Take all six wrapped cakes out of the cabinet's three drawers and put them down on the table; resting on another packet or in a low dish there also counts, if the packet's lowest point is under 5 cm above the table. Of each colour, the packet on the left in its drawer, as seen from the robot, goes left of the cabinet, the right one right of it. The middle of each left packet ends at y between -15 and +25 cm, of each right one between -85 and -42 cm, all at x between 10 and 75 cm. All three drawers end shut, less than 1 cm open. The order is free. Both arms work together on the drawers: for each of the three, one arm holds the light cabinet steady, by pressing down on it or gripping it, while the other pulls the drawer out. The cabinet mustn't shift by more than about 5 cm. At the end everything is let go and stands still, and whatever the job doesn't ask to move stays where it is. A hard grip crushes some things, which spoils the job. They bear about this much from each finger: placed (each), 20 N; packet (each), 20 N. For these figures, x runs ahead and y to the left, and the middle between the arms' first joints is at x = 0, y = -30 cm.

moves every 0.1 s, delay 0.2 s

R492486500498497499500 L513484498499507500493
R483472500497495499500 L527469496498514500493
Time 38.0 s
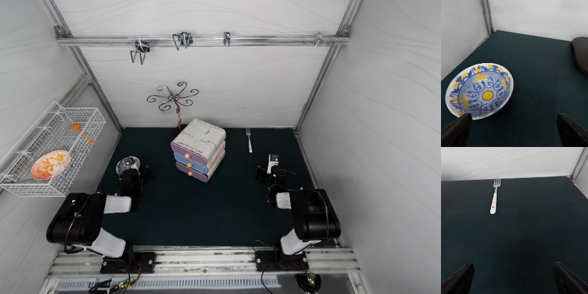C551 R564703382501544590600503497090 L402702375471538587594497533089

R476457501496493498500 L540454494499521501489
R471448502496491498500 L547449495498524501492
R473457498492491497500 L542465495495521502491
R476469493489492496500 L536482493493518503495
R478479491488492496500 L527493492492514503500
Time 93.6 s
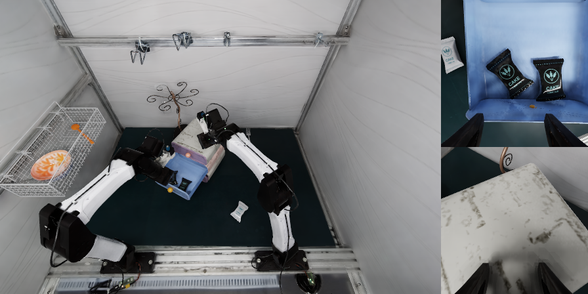C551 R486666397461573557582500557057 L445683354514595529590500456064

R501509498497500498500 L499505501494502503500
R501509498497500498500 L499505501494502503500
R501509498497500498500 L498505502494502503500
R502509498497500498500 L498506502494501503500
R502509498497500498500 L498506500494501502500
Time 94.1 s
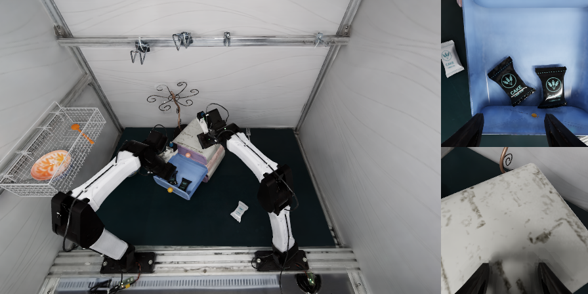C551 R486666397461573557582500557057 L446683358513596525589499455064

R501509498497500498500 L497506496495501502500
R501509497497500498500 L497505494496501502500
R501509498497500498500 L496505494496501502500
R502509498497500498500 L497505494496502501500
R502509498497500498500 L497505495497502501500
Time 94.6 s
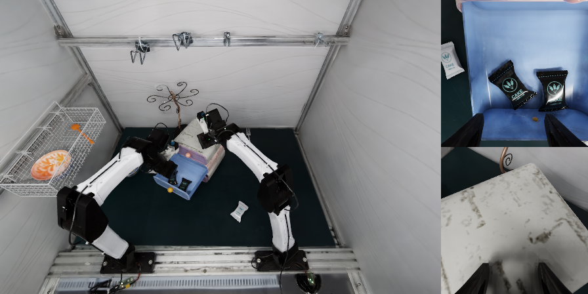C551 R486666397461573557582500557057 L446683359512597522590499455064

R501509498497500498500 L498504496497501501500
R501509497497500498500 L498504497
R501509497497500498500 L499503498
R502509498497500498500
R502509498497500498500
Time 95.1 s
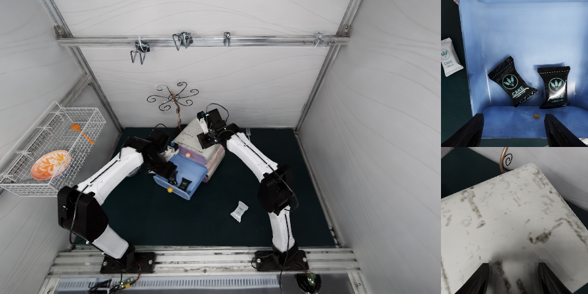C551 R486666397461573557582500557057 L446684358511597520589499455064

R502509498497500498500
R501509498497500498500
R501509498497500498500 L498507504500496505511
R501509498497500498500 L495514509500492509511
R501509498497500498500 L499521510500490510511
R502509498497500498500 L504523511502490510506
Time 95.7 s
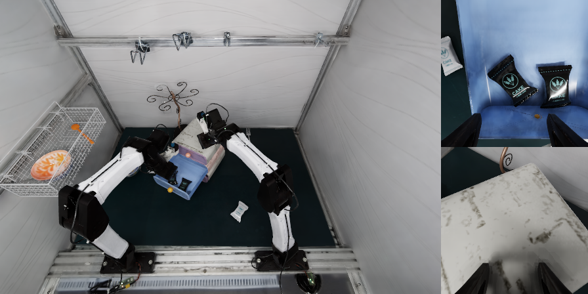C551 R486666397461573557582500557057 L445686358509598518589500455072

R502509498497500498500 L506515509503492506500
R502509498497500498500 L505515507503494504500
R501509497497500498500 L502517505503495502500
R501509497497500498500 L502519503502497502500
R501509498497500498500 L502520501
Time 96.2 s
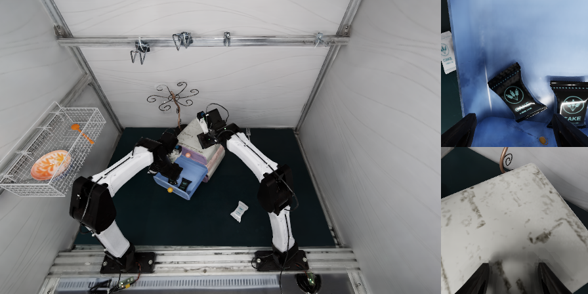C551 R486666397461573557582500557057 L446692361499598518592508462080

R502509498497500498500 L503514502
R502509498497500498500 L502512500
R501509498497500498500 L501512498
R501509498497500498500 L500513495
R501509498497500498500 L500513495
